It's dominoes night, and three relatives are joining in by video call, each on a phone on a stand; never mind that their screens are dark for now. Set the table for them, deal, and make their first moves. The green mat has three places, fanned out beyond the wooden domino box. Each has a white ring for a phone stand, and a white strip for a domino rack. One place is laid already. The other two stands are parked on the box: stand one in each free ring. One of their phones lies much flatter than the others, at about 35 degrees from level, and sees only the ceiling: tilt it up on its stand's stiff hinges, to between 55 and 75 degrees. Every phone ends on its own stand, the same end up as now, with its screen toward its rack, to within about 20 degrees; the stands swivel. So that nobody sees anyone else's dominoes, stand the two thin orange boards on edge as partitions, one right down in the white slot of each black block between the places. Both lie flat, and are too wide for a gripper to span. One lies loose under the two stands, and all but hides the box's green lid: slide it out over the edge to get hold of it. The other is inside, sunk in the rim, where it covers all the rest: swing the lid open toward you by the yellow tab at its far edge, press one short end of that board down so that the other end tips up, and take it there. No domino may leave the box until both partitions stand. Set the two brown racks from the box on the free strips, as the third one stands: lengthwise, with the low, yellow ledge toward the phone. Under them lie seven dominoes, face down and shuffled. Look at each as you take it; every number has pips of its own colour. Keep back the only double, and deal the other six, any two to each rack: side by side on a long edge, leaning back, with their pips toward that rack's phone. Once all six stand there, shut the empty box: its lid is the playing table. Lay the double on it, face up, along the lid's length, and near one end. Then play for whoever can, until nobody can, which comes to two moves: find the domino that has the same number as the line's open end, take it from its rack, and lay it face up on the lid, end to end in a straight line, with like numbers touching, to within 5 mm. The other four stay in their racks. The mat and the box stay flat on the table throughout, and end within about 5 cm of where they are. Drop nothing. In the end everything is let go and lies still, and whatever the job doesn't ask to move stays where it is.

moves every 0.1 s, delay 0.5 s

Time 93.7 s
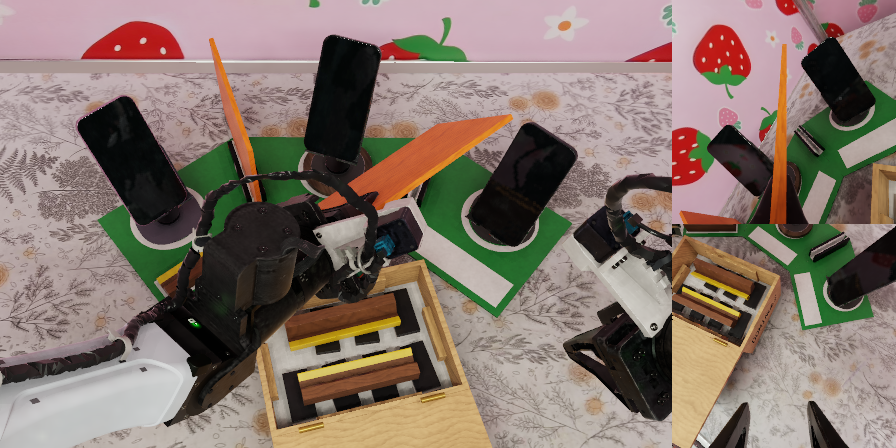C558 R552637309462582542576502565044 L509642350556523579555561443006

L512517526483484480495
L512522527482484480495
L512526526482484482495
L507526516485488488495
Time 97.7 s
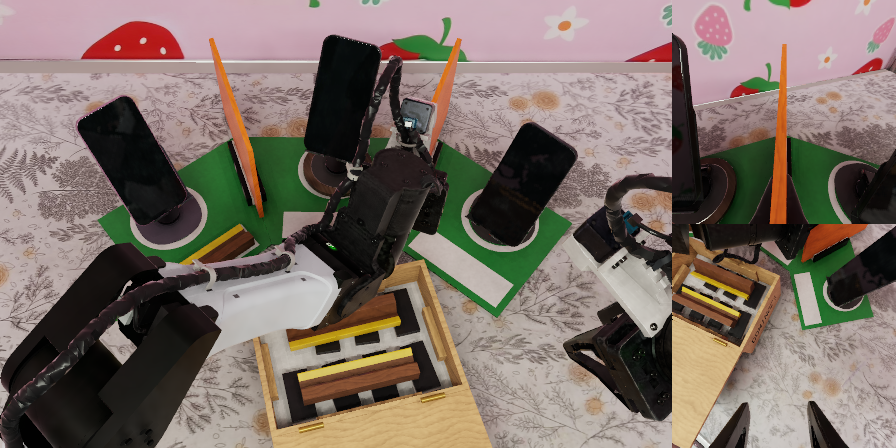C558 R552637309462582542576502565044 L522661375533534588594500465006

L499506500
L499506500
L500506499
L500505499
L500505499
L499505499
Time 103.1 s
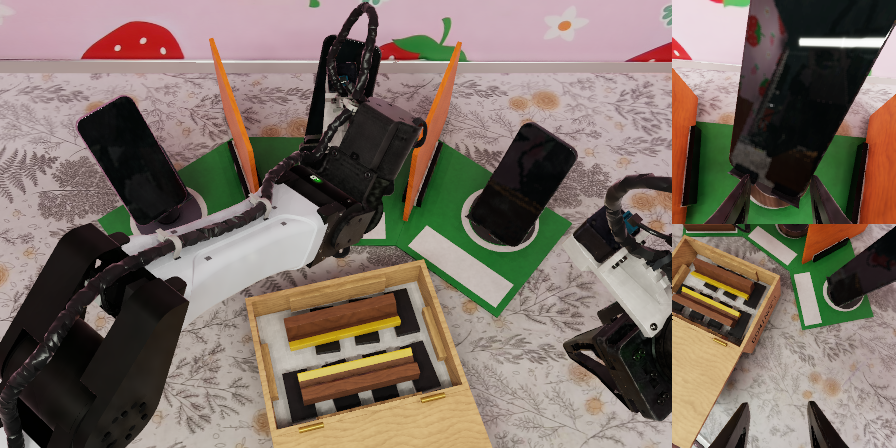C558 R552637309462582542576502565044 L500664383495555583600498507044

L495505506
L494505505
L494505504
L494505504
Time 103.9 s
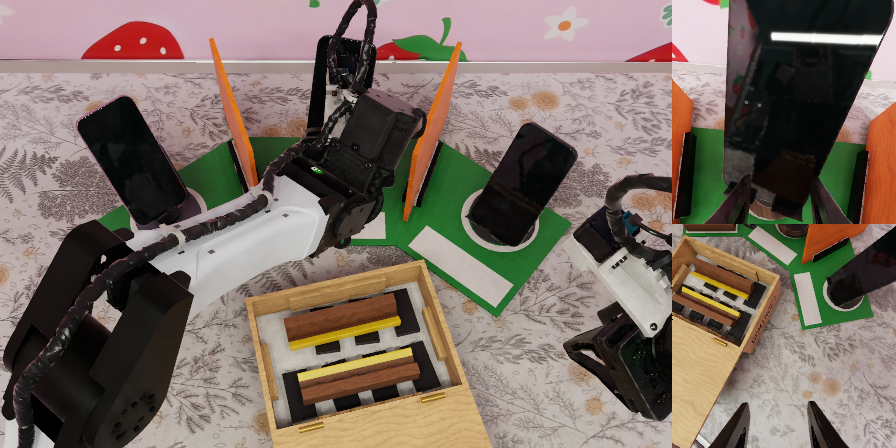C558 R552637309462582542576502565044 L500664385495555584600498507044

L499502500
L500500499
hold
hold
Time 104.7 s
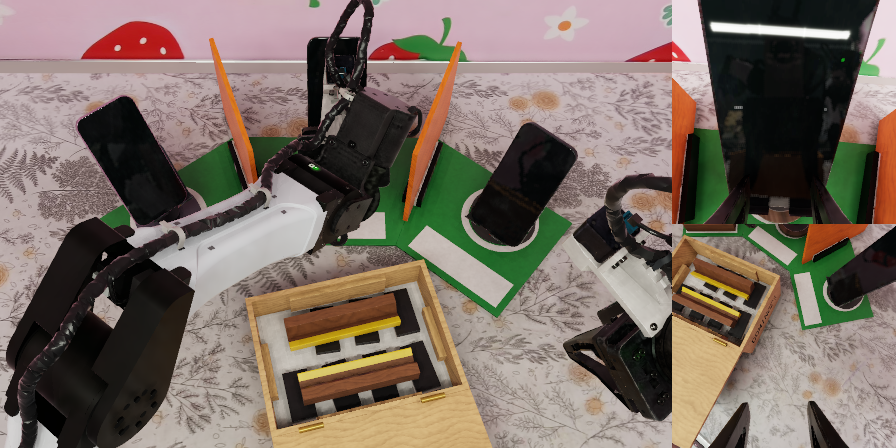C558 R552637309462582542576502565044 L499665386494556583600500507044

R487509517493529504500 L499467455501503497500
R487505518495529505500 L494464455501506497500
R491501517497525504500 L491463464501505496500
R492500516497523504500 L490462467501508495500
R492501515497522504500 L487466467500511496500
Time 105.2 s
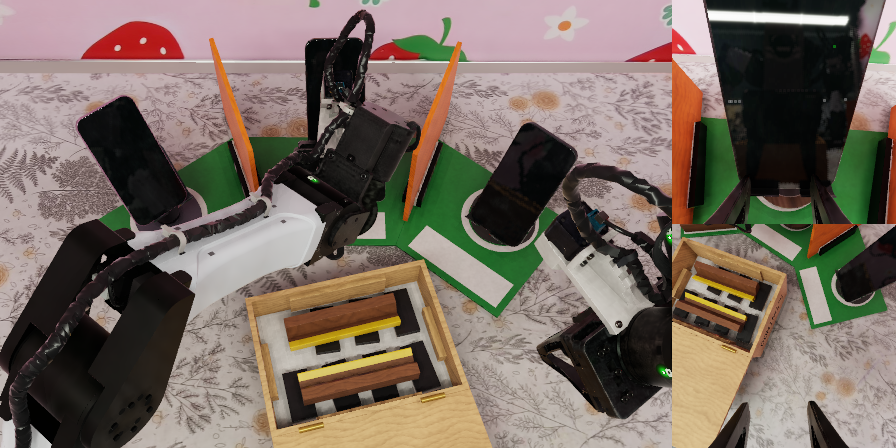C558 R546641309466586539583508556044 L497668380492558581600504507044

R490502514497521503500 L482472462497513498500
R493501511498517502500 L488473473499511497500
R494501511498517502500 L487473475499512497500
R494501512498518503500 L484477470497513498500
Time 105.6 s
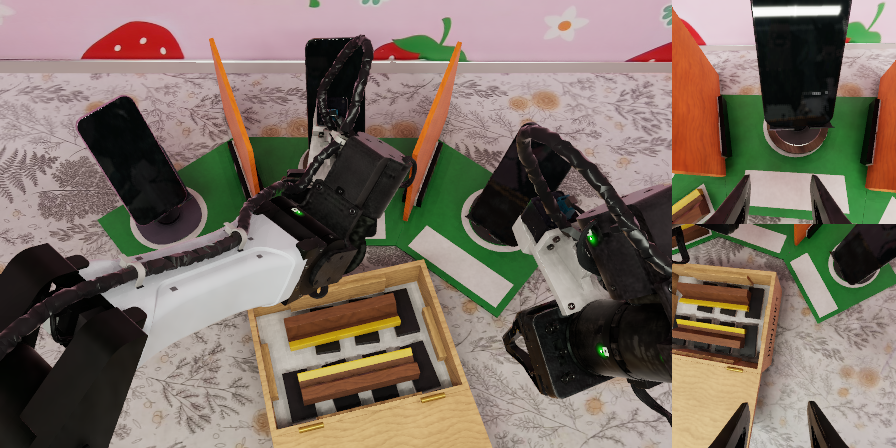C558 R540643312472588538593515534044 L493662365496561579600506501044

R491503512497518503500 L478480463495515499500
R494503510498515502500 L485479471497513498500
R494502510498515502500 L486479470497513498500
R493502510498517502500 L485483466496515499500
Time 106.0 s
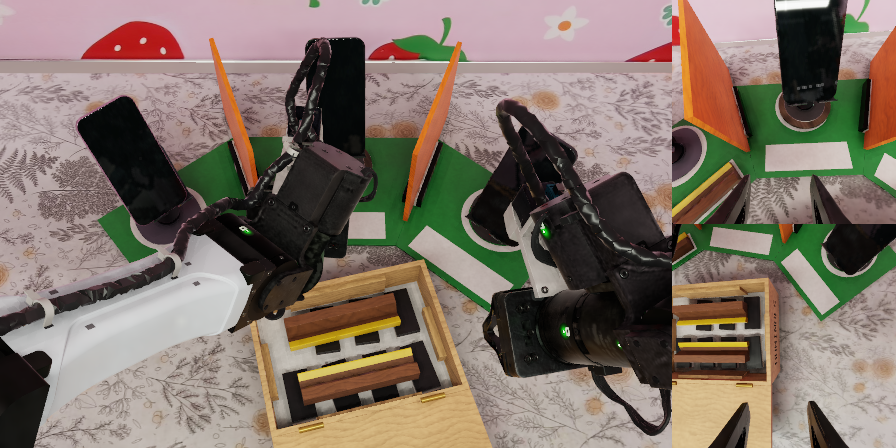C558 R537645314476589538597518519044 L487657357503564577599506491044

R491503511497518502500 L478486459494516500500
R494503508497515501500 L483486467495513500500
R496504508497516500500 L485484467496514499500
R496504508496516500500 L485487463495515500500
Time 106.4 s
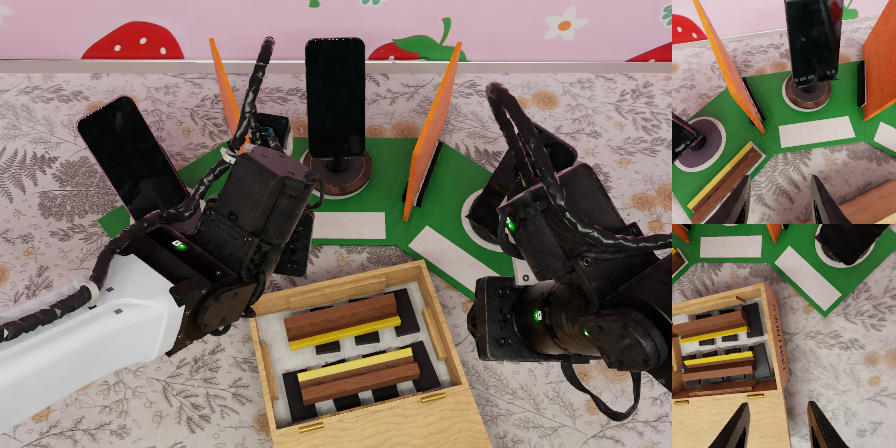C558 R534646316478591537598521507044 L481652350510567574598505482044

R494506508495518500500 L478489456493516501500
R498506505496515500500 L484489464495513500500
R499506504495515499500 L484489464495514500500
R498506504495516499500 L483493461494515500500
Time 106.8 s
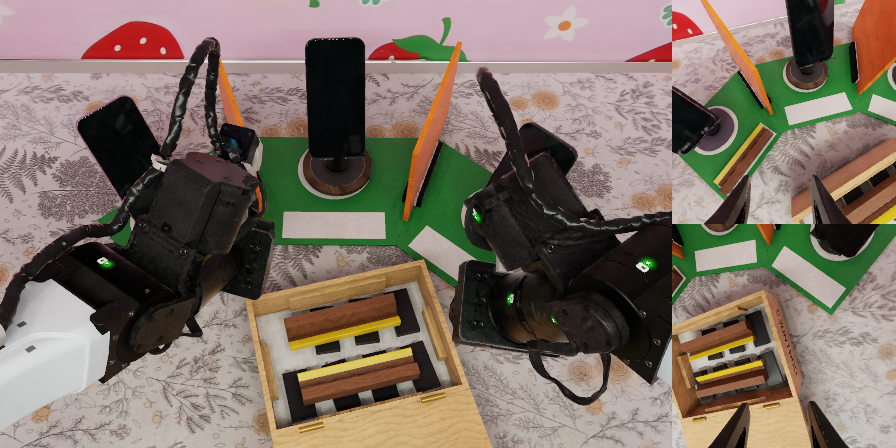C558 R530647318481591536597523493044 L474648341517570569596505471044

R495506506495517500500 L478493456492515501500
R498507504495514499500 L485493462494513500500
R499507503495515499500 L486493461494514500500
R498506504495516499500 L484494459494515500500
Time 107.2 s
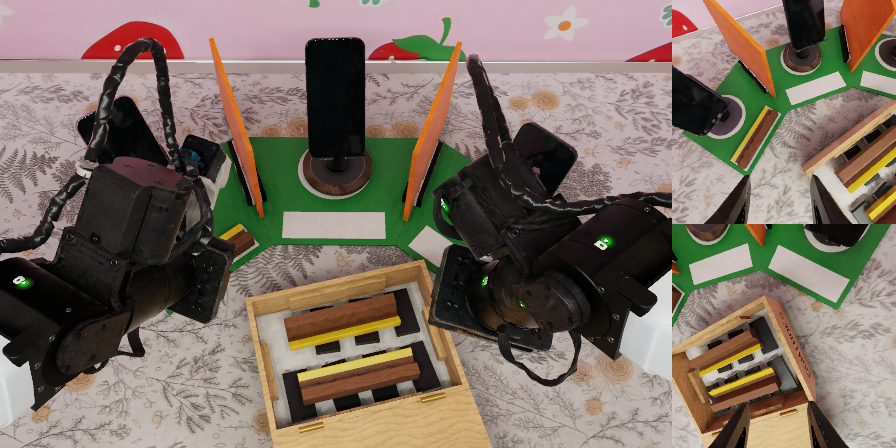C558 R527648320483593534595525479044 L467643333523574564592505461044

R495507504494517499500 L479491456494515500500
R498507503495514498500 L486491463495513499500
R497509503493517499500 L488491462495515499500
R495511504492521500500 L488490461495516499500
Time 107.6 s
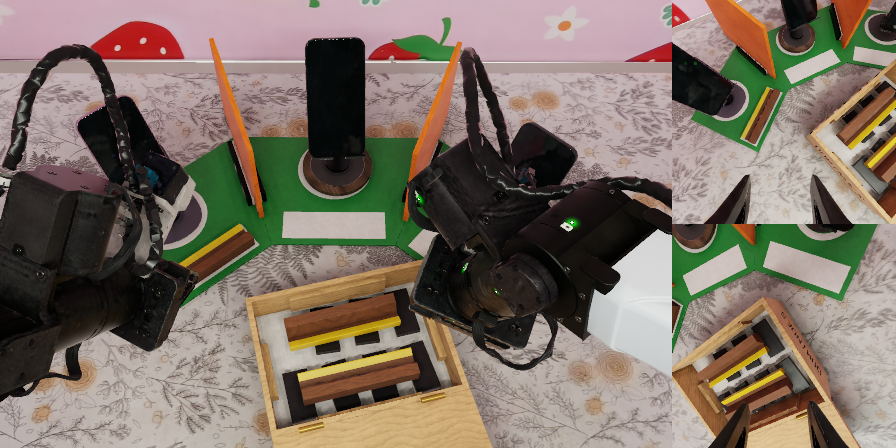C558 R523650322485594531590526464044 L458641323527579556587504451044

R490513506490525500500 L492488469497513498500
R488514505489526501500 L501487478500510497500
R488515503488527501500 L508491486501508496500
R488515501488527502500 L509493490501506496500
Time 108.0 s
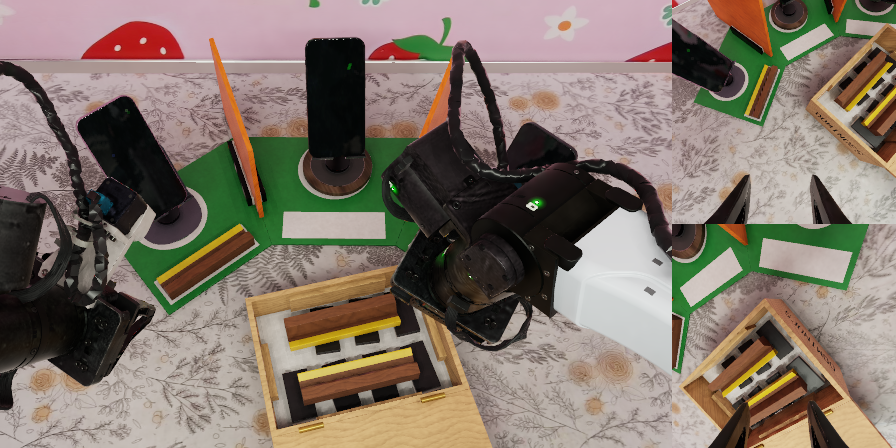C558 R520651324488595528583525450044 L450640314530583547582503444044

R488516499487528502500 L508492493502504496500
R488517499486528502500 L507492494502503496500
R488519498486527501500 L506492496503502497500
R490520498487524501500 L504494497502502498500
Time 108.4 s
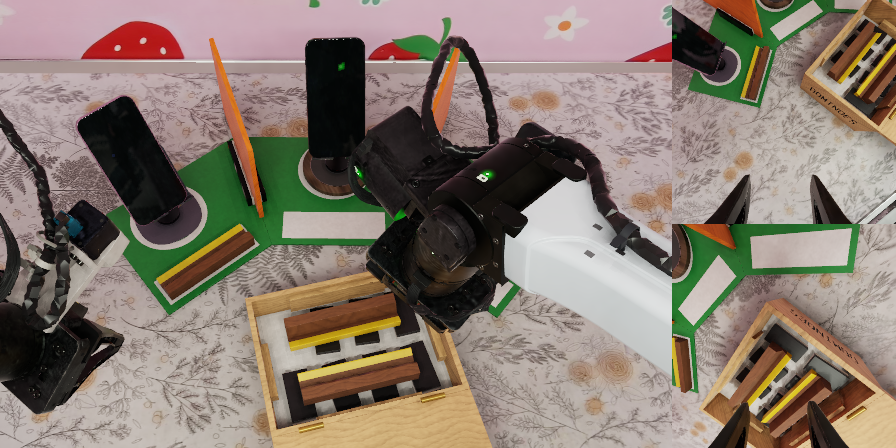C558 R514654328490597523568524431044 L447638309532584543579501438044

R494518495489520500500 L502497499
R498517494491516499500
R500515494492512498500
R501515494493510498500
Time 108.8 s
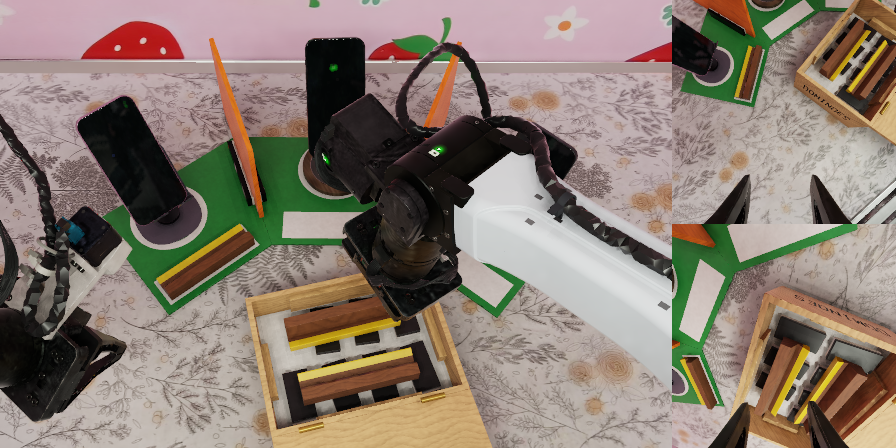C558 R508657331489598517550520415044 L448637307535583543578500437044

R501515495494508498500
R502515495494507498500
R501516496494507498500
R501516497495506498500
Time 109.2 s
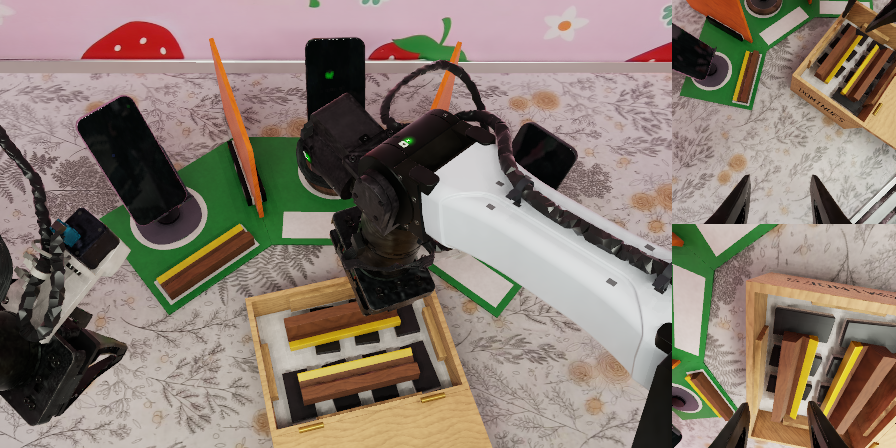C558 R505661331489599512535515407044 L448636307536582543577500436044

R502513497496504498500
R503509497497503498500
R504508497497502497500
R504508496497501497500
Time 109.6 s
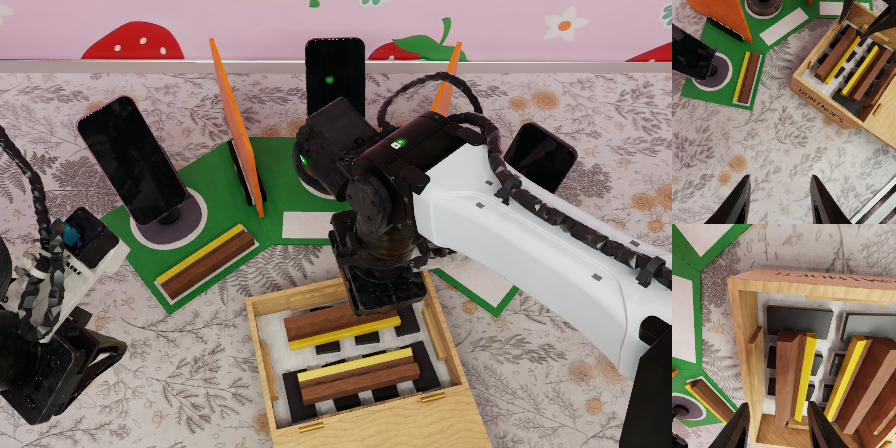C558 R504663331489599509528512405044 L448636307536582544577500436044

R505508496497501497500
R504507496497501497500
R504505497498501497500
R504503497
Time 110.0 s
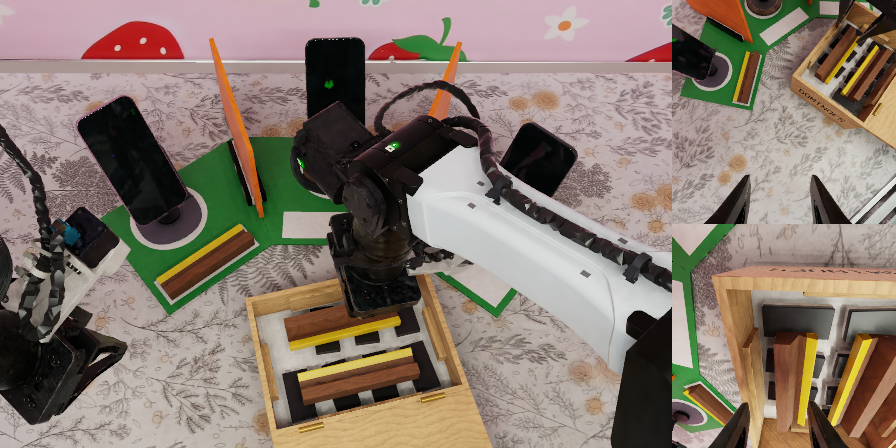C558 R503664331488599508526511404044 L448636307536582543577500436044

R503501498
R502500499
hold
hold
